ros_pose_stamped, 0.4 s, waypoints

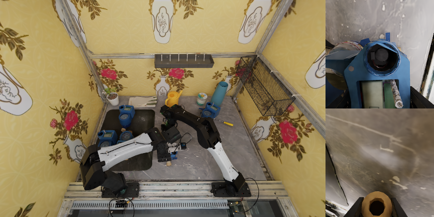R 317 52 34, -30 29 -91, 12 -93 -34, 32. L 163 56 154, 19 -15 -97, -98 -9 -18, 68. Camera -138 65 883, 65 1 -76, 0 -100 -1
right_pose: {position: {x: 0.3172, y: 0.0524, z: 0.0344}, orientation: {x: -0.974, y: -0.082, z: 0.139, w: 0.161}}
right_gripper: {position: 0.0316}
left_pose: {position: {x: 0.1631, y: 0.0559, z: 0.1540}, orientation: {x: -0.727, y: 0.676, z: -0.121, w: 0.010}}
left_gripper: {position: 0.0682}

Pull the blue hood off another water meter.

right_pose: {position: {x: 0.3200, y: 0.0491, z: 0.0345}, orientation: {x: -0.974, y: -0.082, z: 0.139, w: 0.161}}
right_gripper: {position: 0.0163}
left_pose: {position: {x: 0.1691, y: 0.0460, z: 0.1641}, orientation: {x: -0.722, y: 0.675, z: -0.153, w: 0.002}}
left_gripper: {position: 0.0499}
